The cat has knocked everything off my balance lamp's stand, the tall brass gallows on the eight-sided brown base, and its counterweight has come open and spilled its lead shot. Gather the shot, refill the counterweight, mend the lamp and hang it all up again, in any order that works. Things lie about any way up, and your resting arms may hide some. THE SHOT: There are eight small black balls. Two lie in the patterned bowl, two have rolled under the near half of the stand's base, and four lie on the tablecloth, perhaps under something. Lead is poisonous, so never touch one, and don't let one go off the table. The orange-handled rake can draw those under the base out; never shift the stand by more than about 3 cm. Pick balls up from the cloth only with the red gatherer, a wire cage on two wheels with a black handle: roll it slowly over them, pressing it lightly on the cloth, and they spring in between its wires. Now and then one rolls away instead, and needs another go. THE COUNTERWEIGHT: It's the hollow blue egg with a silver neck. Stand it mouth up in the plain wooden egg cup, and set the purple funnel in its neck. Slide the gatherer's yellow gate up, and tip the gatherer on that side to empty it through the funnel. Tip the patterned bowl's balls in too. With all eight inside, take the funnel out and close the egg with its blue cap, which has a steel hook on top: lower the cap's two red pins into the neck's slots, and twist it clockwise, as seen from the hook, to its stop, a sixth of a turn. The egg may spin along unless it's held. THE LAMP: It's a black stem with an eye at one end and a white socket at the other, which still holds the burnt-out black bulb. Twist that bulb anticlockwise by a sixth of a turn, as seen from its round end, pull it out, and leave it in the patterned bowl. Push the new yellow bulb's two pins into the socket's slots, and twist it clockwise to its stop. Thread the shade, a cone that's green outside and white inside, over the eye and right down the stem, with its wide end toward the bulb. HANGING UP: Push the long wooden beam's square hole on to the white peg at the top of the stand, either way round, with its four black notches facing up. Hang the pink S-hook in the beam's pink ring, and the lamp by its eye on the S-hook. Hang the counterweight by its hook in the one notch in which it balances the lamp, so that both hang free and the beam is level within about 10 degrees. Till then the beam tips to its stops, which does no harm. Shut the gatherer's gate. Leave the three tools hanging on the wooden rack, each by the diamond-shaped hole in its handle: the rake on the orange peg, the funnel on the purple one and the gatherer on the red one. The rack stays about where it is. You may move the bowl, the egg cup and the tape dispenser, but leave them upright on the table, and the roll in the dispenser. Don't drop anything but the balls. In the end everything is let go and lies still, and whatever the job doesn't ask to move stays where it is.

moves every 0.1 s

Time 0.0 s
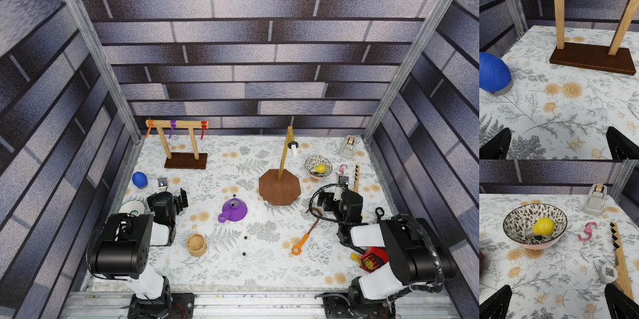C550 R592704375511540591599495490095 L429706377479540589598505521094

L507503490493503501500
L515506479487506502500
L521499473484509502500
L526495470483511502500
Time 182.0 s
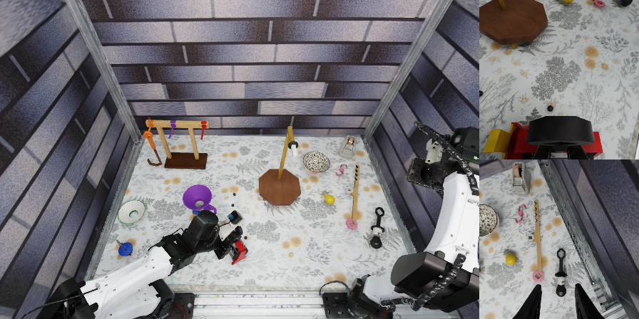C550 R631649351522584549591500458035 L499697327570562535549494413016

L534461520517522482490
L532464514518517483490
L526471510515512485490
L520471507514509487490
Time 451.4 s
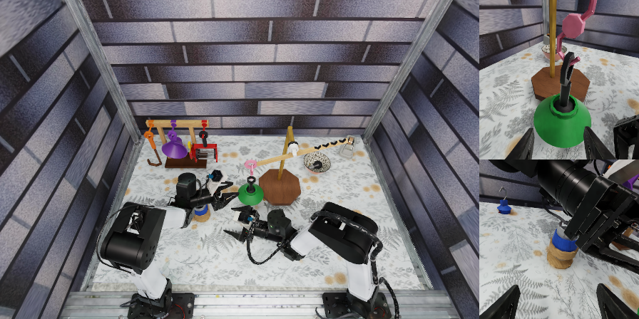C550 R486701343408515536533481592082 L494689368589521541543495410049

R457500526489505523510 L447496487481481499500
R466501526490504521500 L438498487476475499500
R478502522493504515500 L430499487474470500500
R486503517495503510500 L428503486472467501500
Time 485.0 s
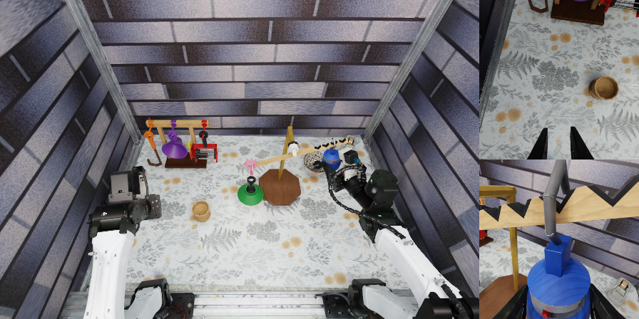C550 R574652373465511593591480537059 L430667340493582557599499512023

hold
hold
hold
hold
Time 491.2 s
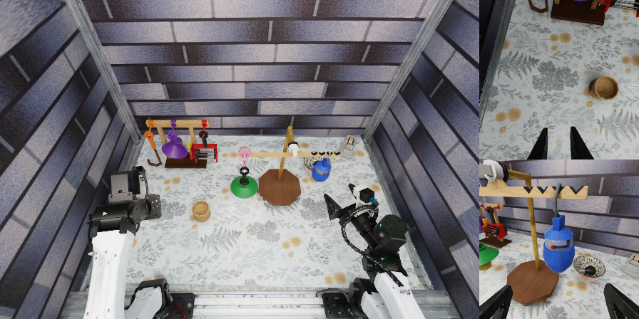C550 R578666352462502593593498538093 L430667340493582557599499512023

hold
hold
hold
hold
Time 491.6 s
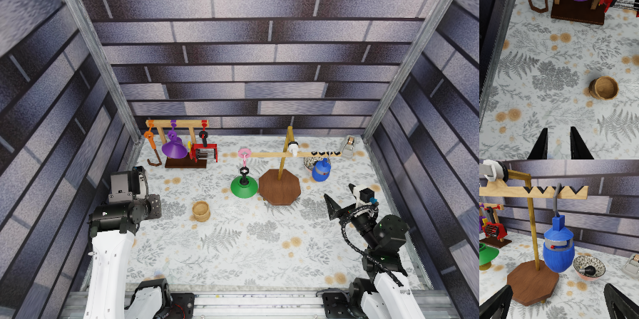C550 R578666352462502593593498538093 L430667340493582557599499512023

hold
hold
hold
hold
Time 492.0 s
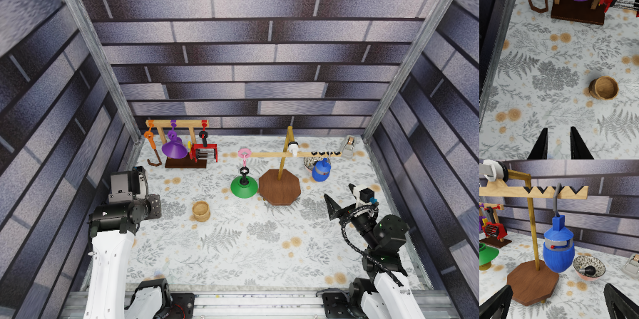C550 R578666352462502593593498538093 L430667340493582557599499512023

done
